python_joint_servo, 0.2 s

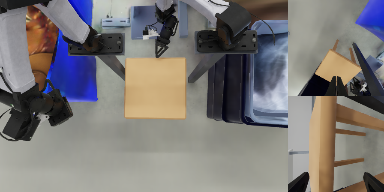R joints 40 199 108 -40 -55 -61, 67 11 -332, -82 39 -42, 47 3 -88, 91. L joints 157 86 47 -43 -3 37, -244 316 38, -13 -2 -99, 85 51 -12, 2. Camera -248 -2 711, 8 8 -99, 1 -100 -8
right.servo_j([0.705, 3.467, 1.877, -0.704, -0.966, -1.071])
right.gripper.move(0.091)
left.servo_j([2.745, 1.505, 0.818, -0.758, -0.056, 0.645])
left.gripper.move(0.002)

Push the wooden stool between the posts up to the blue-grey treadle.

right.servo_j([0.734, 3.268, 1.723, -0.847, -0.833, -1.224])
right.gripper.move(0.092)
left.servo_j([2.774, 1.599, 0.778, -0.621, -0.117, 0.559])
